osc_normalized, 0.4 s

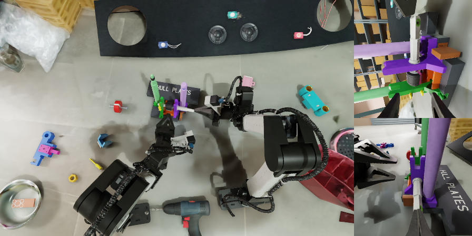R 345 -104 82, 30 93 -22, 95 -31 -2, 0. L 323 15 86, 92 -29 -26, -25 8 -97, 43. Camera 87 17 829, 30 -5 -95, -15 -99 0

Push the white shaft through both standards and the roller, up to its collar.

[-0.078, -0.121, -0.043, -0.005, 0.051, 0.003, 1.00, 0.000, 0.000, 0.000, 0.000, 0.000, 0.000, 0.09]
